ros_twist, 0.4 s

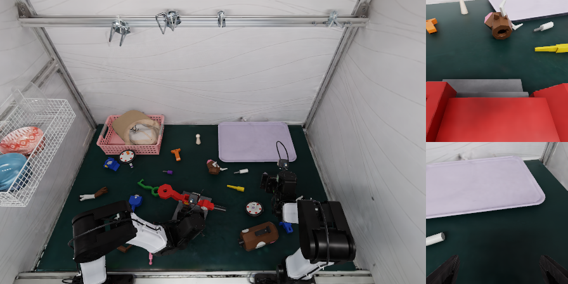R 385 -333 74, 87 -10 -49, -13 -99 -2, 91. L 262 0 34, 84 -25 -49, -28 -96 0, 38. Camera -125 -61 900, 65 -1 -76, -1 -100 0

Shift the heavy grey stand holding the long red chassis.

right_twist: {linear: {x: 0.000, y: 0.000, z: 0.000}, angular: {x: 0.00, y: 0.00, z: 0.00}}
right_gripper: {position: 0.091}
left_twist: {linear: {x: 0.000, y: -0.001, z: 0.000}, angular: {x: 0.00, y: 0.00, z: 0.00}}
left_gripper: {position: 0.000}
